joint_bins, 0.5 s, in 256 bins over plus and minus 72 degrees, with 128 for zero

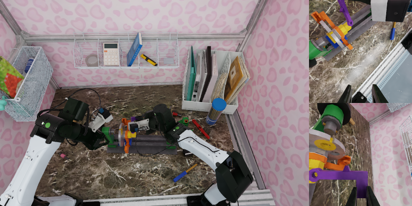R joints 36 89 63 -2 -17 -65, 352 12 222, 51 74 -44, 66 -1 75, 15. L joints -24 79 99 -89 23 12, 213 137 301, 13 -48 -87, -67 -68 28, 29. Camera -88 -45 979, 57 -3 -82, -5 -100 0

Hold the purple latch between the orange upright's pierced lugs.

139 121 117 140 125 117 0 128 128 128 128 128 128 78
